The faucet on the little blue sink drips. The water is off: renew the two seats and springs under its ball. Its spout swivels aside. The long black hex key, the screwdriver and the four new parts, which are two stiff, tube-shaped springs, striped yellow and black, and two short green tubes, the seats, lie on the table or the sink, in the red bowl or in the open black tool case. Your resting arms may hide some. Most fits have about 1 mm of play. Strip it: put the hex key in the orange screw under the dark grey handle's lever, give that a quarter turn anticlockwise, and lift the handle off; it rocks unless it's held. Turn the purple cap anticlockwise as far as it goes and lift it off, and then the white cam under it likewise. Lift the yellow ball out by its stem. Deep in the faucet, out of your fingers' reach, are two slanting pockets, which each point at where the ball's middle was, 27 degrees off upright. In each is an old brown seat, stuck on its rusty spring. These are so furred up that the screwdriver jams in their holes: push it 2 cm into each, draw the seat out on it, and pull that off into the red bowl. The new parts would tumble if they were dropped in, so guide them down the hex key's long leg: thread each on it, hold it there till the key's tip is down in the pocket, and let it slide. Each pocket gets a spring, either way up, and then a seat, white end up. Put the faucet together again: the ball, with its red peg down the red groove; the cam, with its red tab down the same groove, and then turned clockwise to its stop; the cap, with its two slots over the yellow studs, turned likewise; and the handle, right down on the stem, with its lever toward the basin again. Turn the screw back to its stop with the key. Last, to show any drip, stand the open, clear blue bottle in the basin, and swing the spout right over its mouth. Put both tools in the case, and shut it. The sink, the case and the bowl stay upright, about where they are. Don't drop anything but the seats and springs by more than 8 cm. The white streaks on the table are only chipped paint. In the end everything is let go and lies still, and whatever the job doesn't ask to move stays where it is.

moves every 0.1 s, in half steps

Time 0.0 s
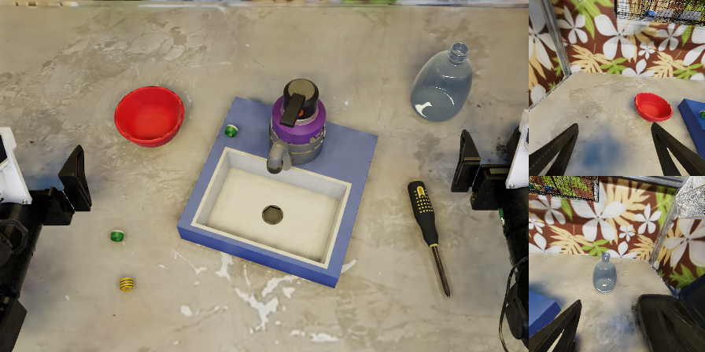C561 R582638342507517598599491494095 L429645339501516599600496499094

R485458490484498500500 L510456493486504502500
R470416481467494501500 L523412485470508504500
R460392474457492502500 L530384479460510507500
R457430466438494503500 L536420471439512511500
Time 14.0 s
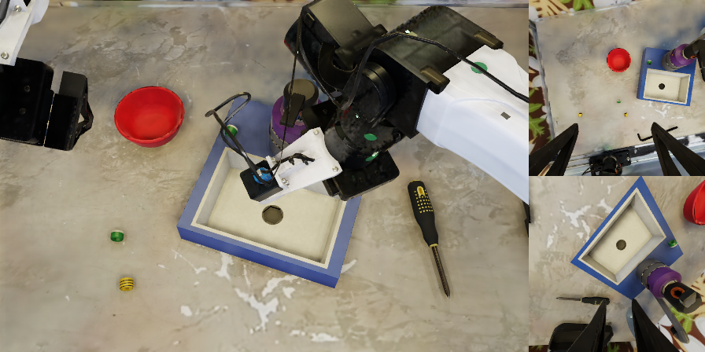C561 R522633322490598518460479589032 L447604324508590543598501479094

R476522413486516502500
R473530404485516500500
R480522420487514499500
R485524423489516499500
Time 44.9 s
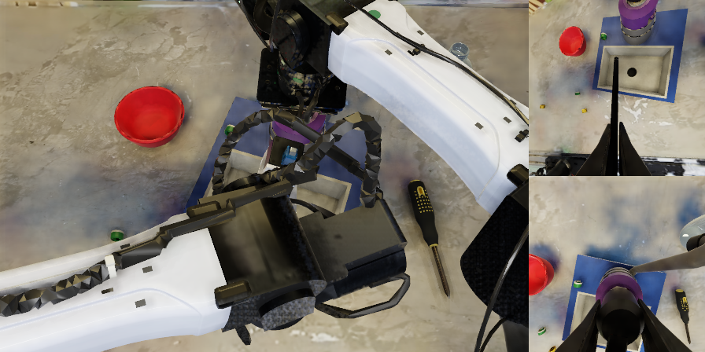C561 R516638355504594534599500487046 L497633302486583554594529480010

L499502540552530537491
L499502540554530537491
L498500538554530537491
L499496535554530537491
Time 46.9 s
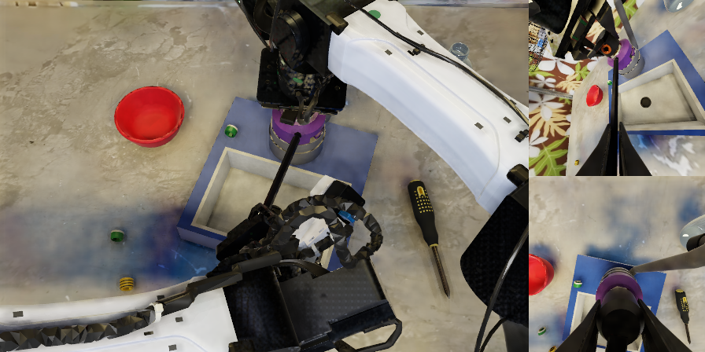C561 R516638355504594534599500487046 L502637315491547588565569469010

L488482516516494504491
L487484514516494504491
L488490510511494503491
L491494505507496504491
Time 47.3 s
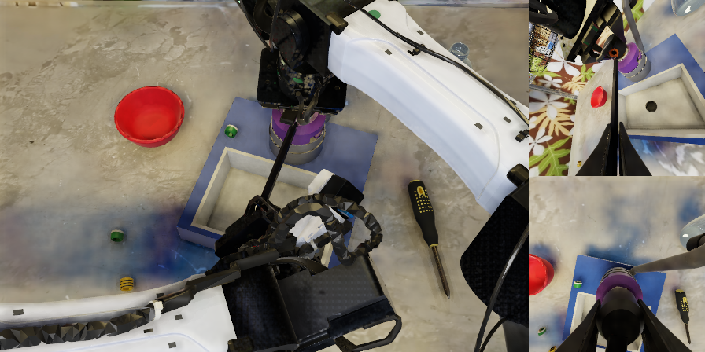C561 R516638355504594534599500487046 L501635316489542590565571474010

L494498502
hold
L498504499
L499506498
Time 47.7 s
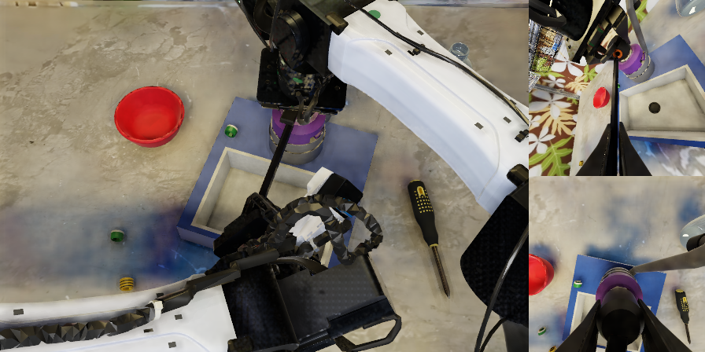C561 R516638355504594534599500487046 L501634317488540591565572476010

L499506498
L499506498
L499506498
L499506498
L500506500
L500506500
L500504500
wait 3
L504500505501500502491
L507500510504500505491
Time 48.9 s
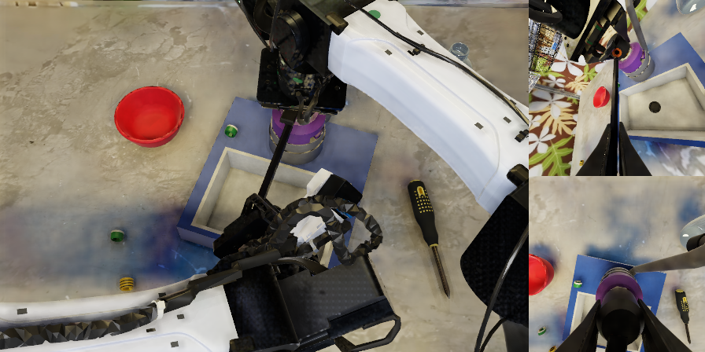C561 R516638355504594534599500487046 L501635317487541590564573476010

L507500509
L510494514504500505491
L513484517507500504491
L513482515507500504491
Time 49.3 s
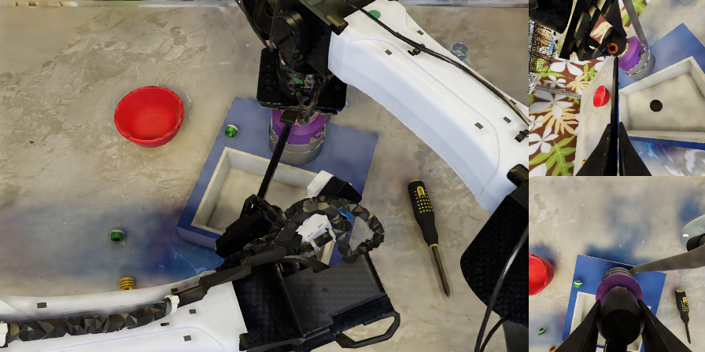C561 R516638355504594534599500487046 L500637318485541590561576476010

L514478513508500500491
L515476508508500498491
L513474509508500498491
L513474509508500498491
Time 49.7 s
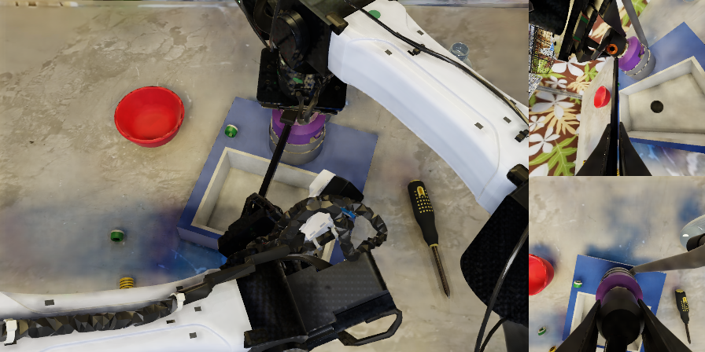C561 R516638355504594534599500487046 L501637318485540590560576476010

L512476507508500498491
L510480506505500496491
L507488504
L502496501
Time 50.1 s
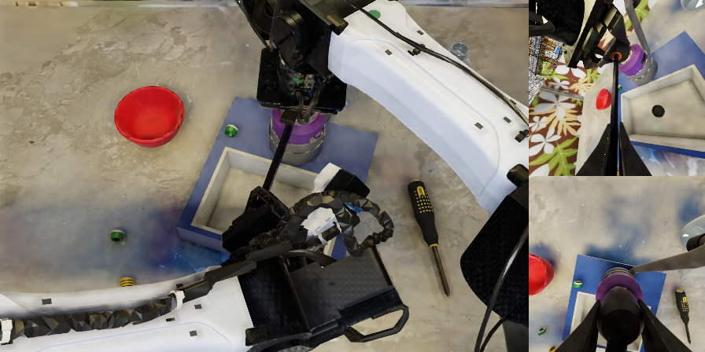C561 R516638355504594534599500487046 L502635319485538591561576478010

hold
hold
hold
L501498502
L502496506501500498491
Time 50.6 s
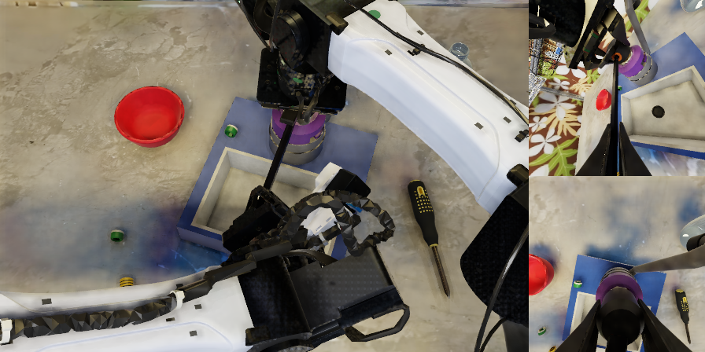C561 R516638355504594534599500487046 L502634319485538591561576478010

L502496508
L503498510
L502500508
L502502506500498500491
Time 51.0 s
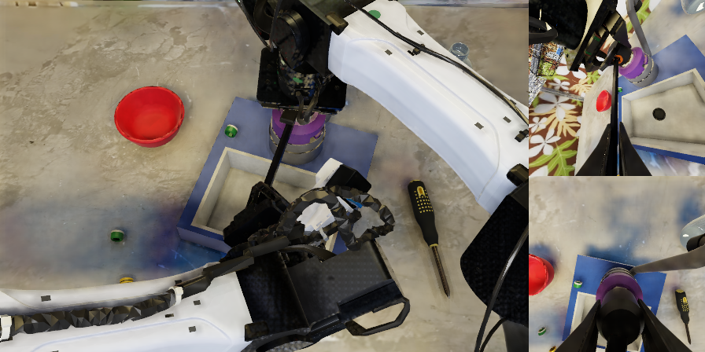C561 R516638355504594534599500487046 L502634320485537592561576479010

L504506505
L503506503499500502491
L501506502
L501504502
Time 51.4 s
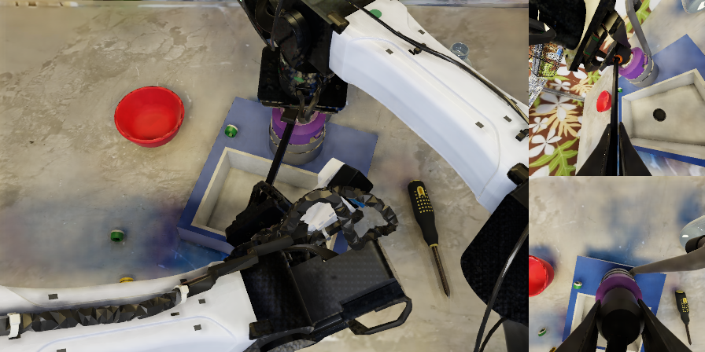C561 R516638355504594534599500487046 L503634321485537592561577479010

L501504502
L501504502
L501504502
L500504500
L502504499
L502504499
L502504499
L502504499
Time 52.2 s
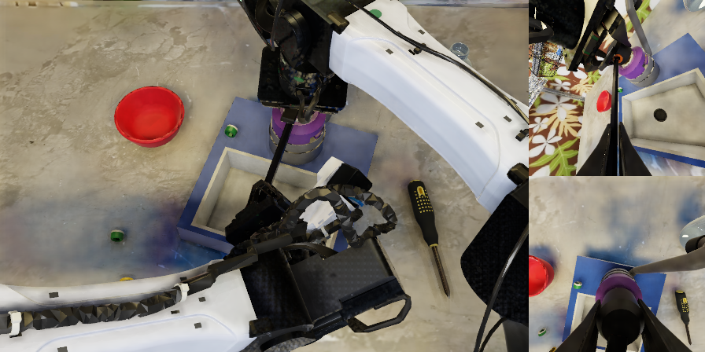C561 R516638355504594534599500487046 L503634321484537592560577479010

hold
hold
L501502502
L500502506
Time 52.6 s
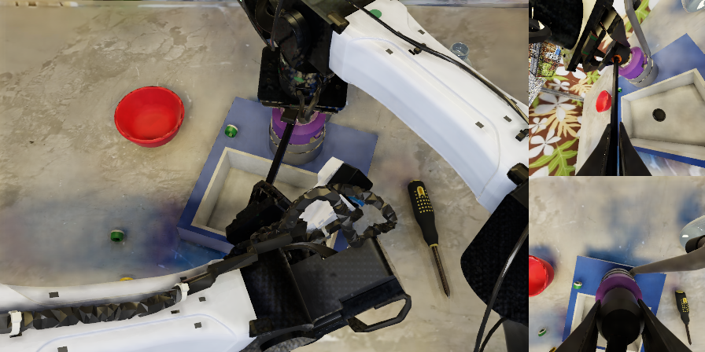C561 R516638355504594534599500487046 L503635321485537592561577479010

L500500508
L501500510
L502500508496502485491
L502500506490500472491
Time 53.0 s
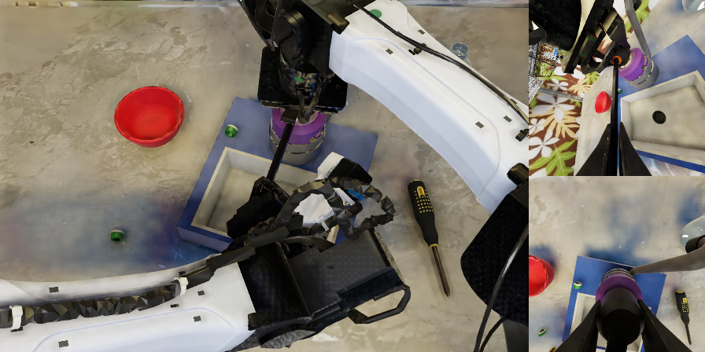C561 R516638355504594534599500487046 L503635323486539591563575478010

L500500500487500460491
L498500494483502453491
L500500492482502449491
L500500492481500447491
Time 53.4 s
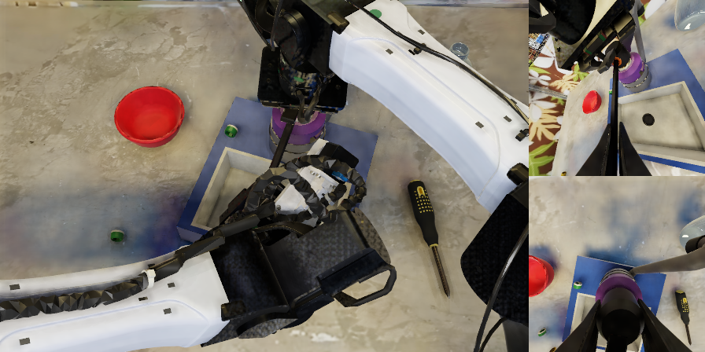C561 R516638355504594534599500487046 L503635324494547588576559473010

L502502491481500447491
L502502491483500445491
L502502491483500445491
L502500491481500445491
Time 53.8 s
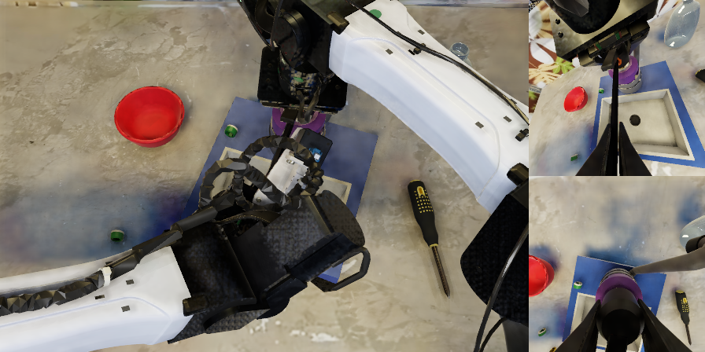C561 R516638355504594534599500487046 L504636323507554584588537469010

L502500491481500447491
L504500491481500447491
L504500491481500447491
L504500491481500445491
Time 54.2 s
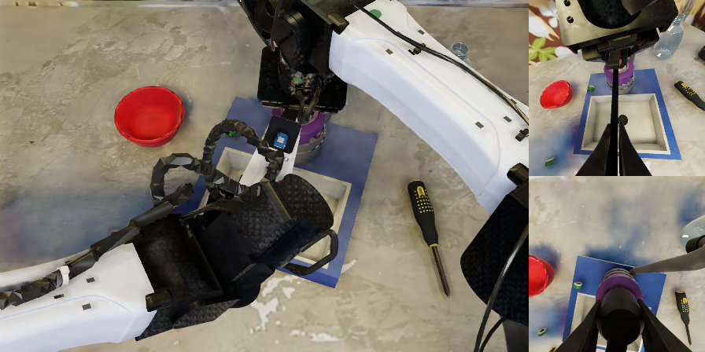C561 R516638355504594534599500487046 L504637323520557579594513467010

L504498491481500445491
L504498491481500445491
L504498491481500445491
L504498491481500445491
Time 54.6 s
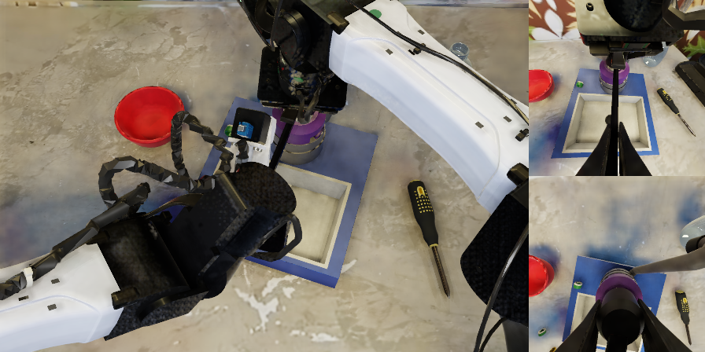C561 R516638355504594534599500487046 L504637323534557575594487467010

L504498491481500447491
L504496491481500447491
L504496491481500447491
L504496491481500445491
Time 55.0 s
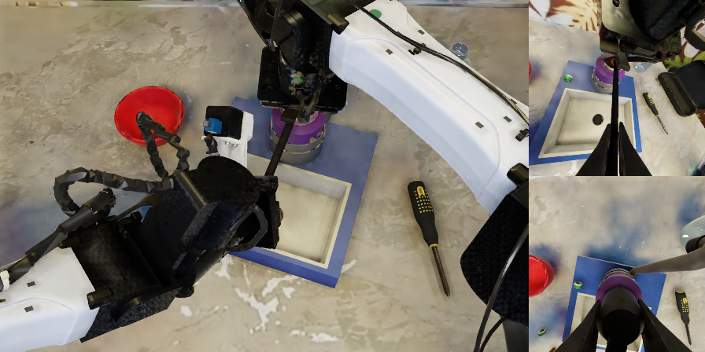C561 R516638355504594534599500487046 L505638323547553570588463470010

L504496491481500445491
L504494491481500445491
L504494491483500453491
L504494491484500459491
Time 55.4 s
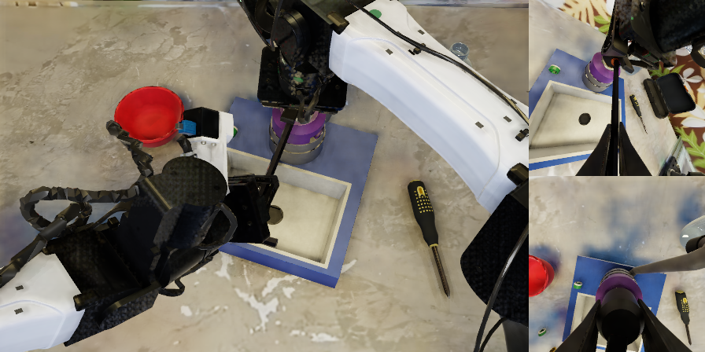C561 R516638355504594534599500487046 L505638323558547567577441474010

L502494491486500464491
L502494491487502466491
L501494489487502466491
L501494489487502466491
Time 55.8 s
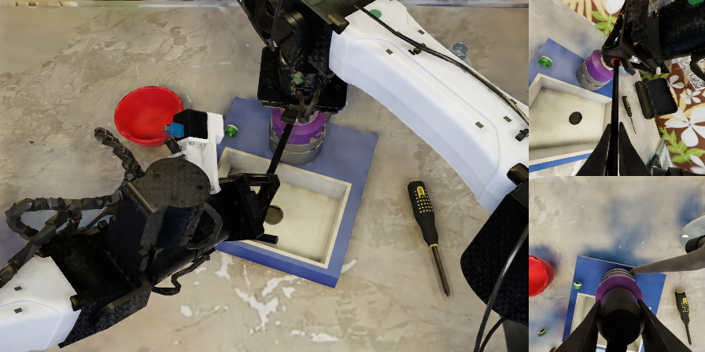C561 R516638355504594534599500487046 L506638323564541564568430477010

L499496490487502466491
L499496490489502468491
L501496489489502468491
L502496491489502468491
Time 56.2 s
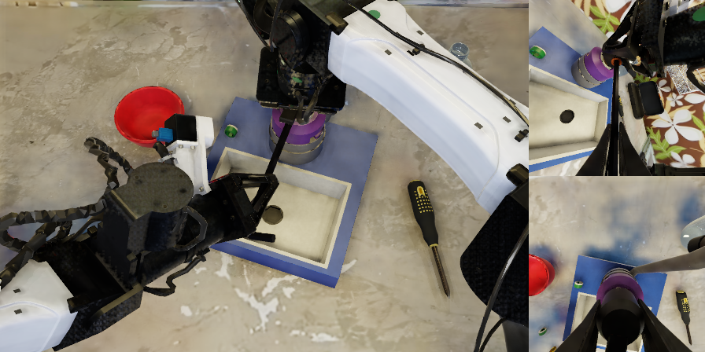C561 R516638355504594534599500487046 L506638322569535563558421481010

L504496491489502468491
L500500500500500500491
L500500500500500500491
hold
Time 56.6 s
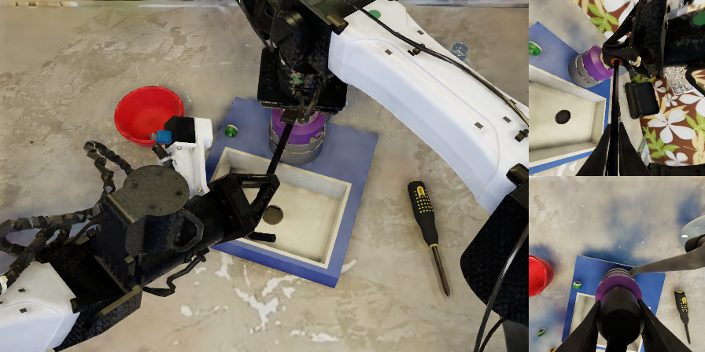C561 R516638355505594534599500487046 L506638322571533562555418481010

hold
L500498492499502504491
L503498487500502508491
L503496481501502512491
L502494477502502516491
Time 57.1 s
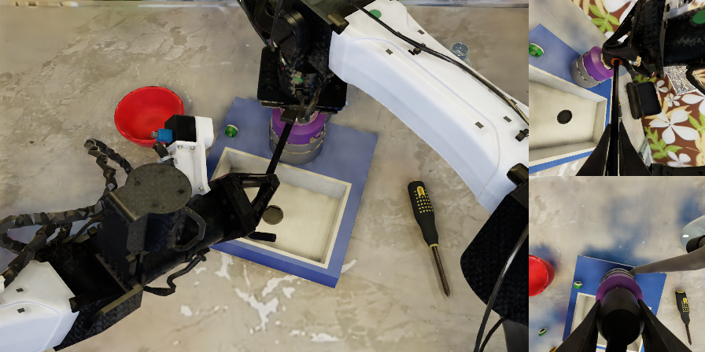C561 R516638355504594534599501487046 L506637322569535563557420481010

L500496479501504512491
L498500478500504508491
R504500501 L497504474497504505491
R504500501 L494508472497504505491
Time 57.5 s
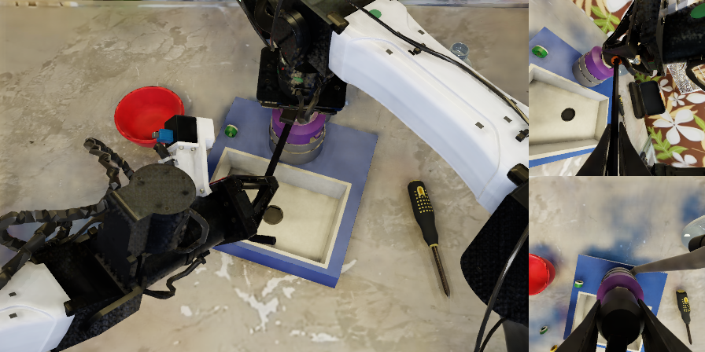C561 R516638355503594533599501488046 L506637321568538563560423481010

R504500501 L494514471497504503491
L492518471495504504491
L492520471495504504491
L492514471497502503491
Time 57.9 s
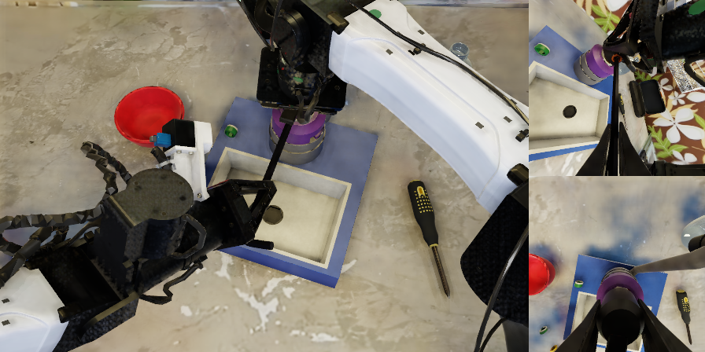C561 R516638355504594533599501488046 L505638320568538563561423481010

L494508471498502501491
L494500472502502499491
L496486476505502496491
L499480480505502495491
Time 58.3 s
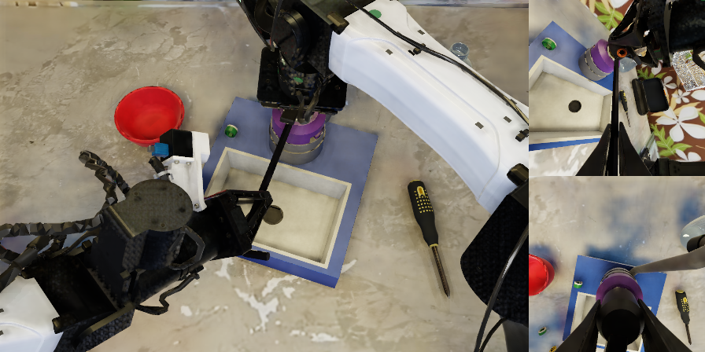C561 R516638355504594534599500487046 L504639317567540563563424482010

L502482483505502495491
L502488485503502495491
L503494487
L503494487
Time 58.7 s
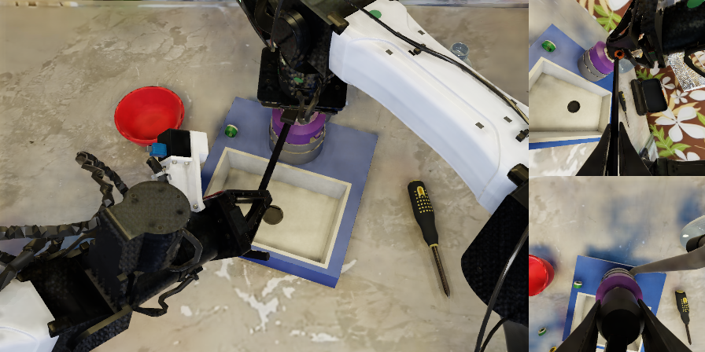C561 R516638355504594534599500487046 L504638317567540563562424482010

L503494487
L501492489
L503488495503502495491
L504488499
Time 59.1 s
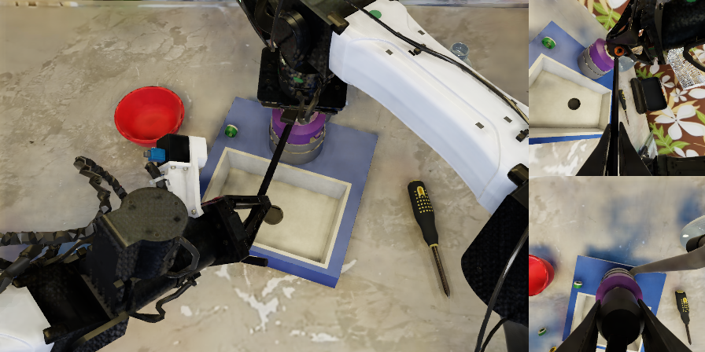C561 R516638355504594534599500487046 L503638316567539563562424481010

L504492499
L504494499
L502496499
hold
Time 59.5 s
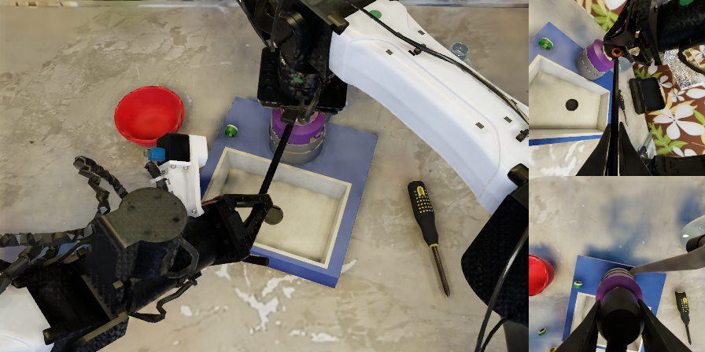C561 R516638355504594534599500487046 L504637316568538563561423480010

hold
hold
hold
L494500485
L491500474
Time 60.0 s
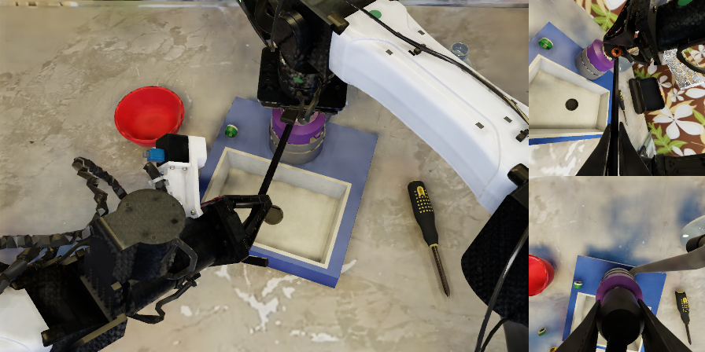C561 R516638355504594534599500487046 L504637315569537562560423480010

L488500466
L488502470
L486512479497496505491
L485518483496494507491
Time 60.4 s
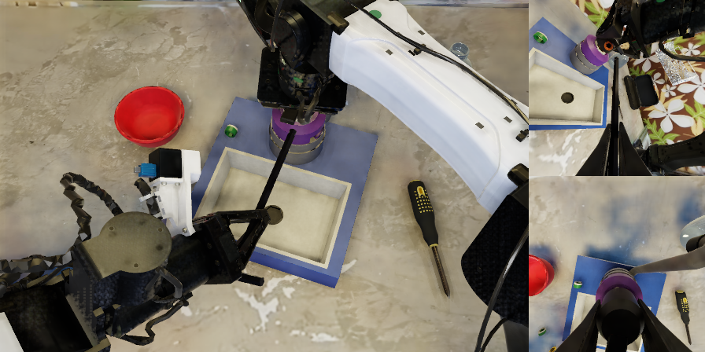C561 R516638355504594534599500487046 L503635309571534562558422477010

L486520485496494507491
L486520485496496507491
L484518488496496507491
L485516492496496507491
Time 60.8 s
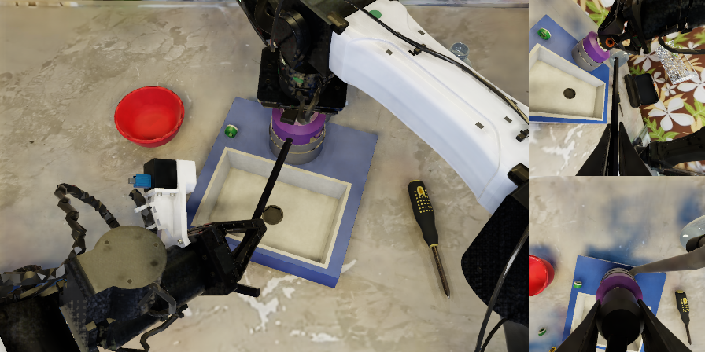C561 R516638355504594534599500487046 L502635307571534562558421478010

L488516495496496507491
L491518498496496507491
L492520500496496507491
L494520500496496507491
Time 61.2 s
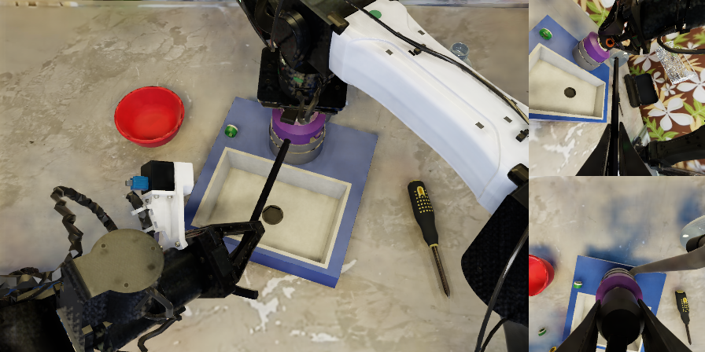C561 R516638355504594534599500487046 L502635306570535562558421478010

L494518500496496507491
L494516500498496507491
L496512501497498505491
L496508501
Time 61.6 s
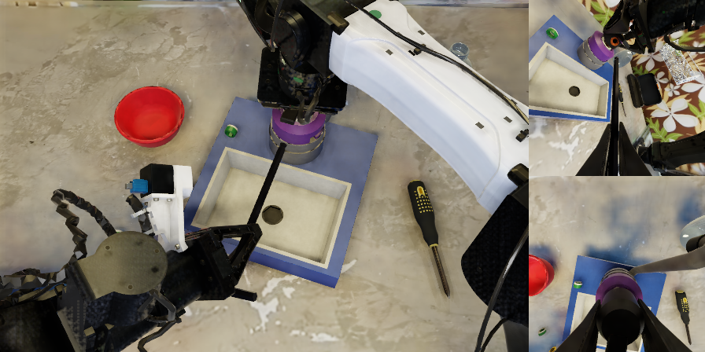C561 R516638355504594534599500487046 L501637306569537562560423480010

L498504501
L501502502
hold
R500492500
R500484500
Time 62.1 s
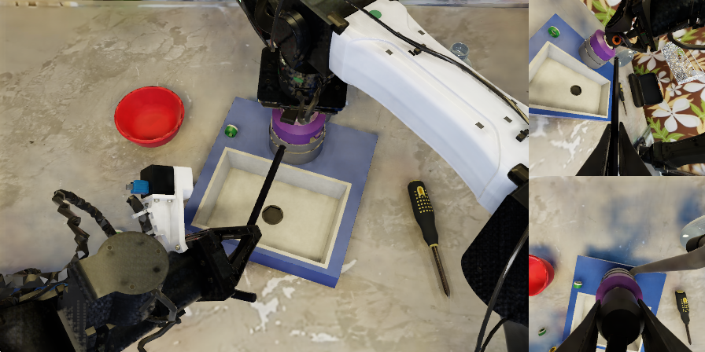C561 R516638355504594534599500487046 L501637306568538562561423480010

R498476501
R498468501
R495464505
R496464507
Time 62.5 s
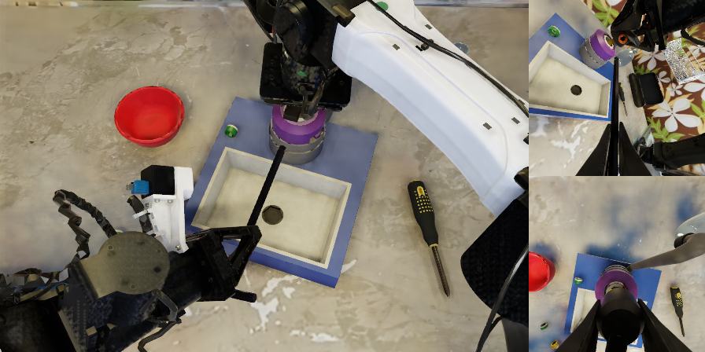C561 R517634353505594533599500487046 L501637306568538562561423480010

R494468508 L502496499
R496476507 L502496499
R496486507 L502496499
R496494507 L502496499
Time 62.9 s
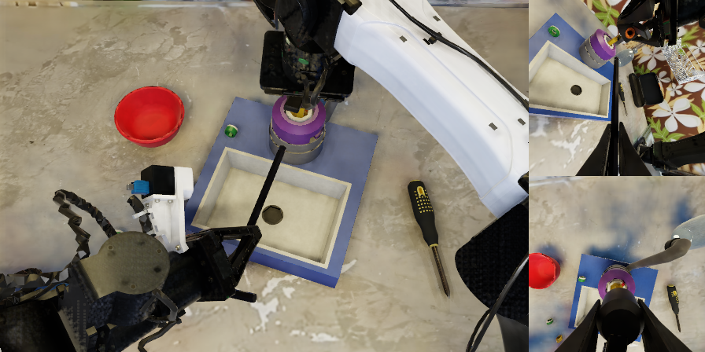C561 R517631353504594533599500487046 L501637306568538562561423480010

R496498507 L502496499
R494498510
R493496512
R491496513
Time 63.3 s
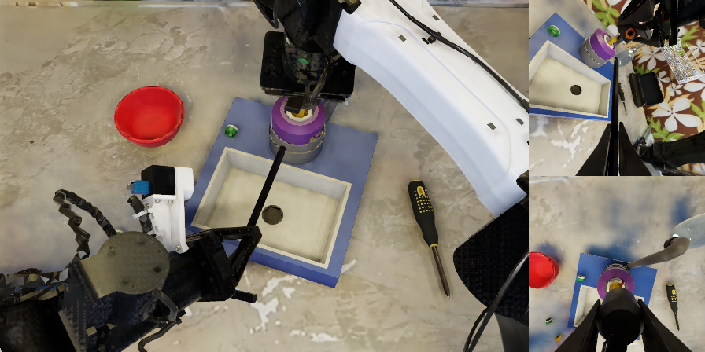C561 R517631353505595532599499487046 L501637306568538562561423480010

R493496512
R496498507
R499498504
hold
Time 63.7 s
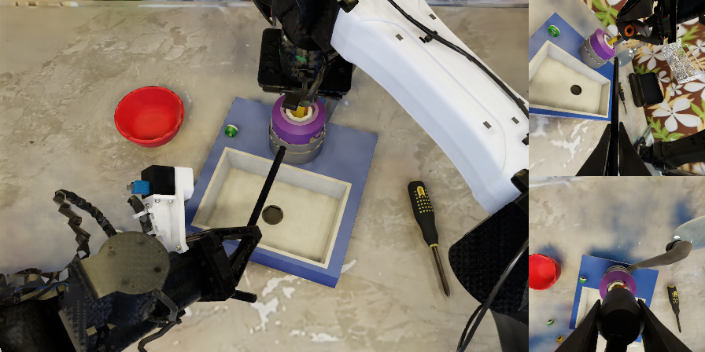C561 R517631354505594533599500487046 L501637306569538562561423480010

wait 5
L481486514508500512491
L464476527514502527491
R496486499501498502490 L449468535519504540491
R495474495 L443468534522508548491
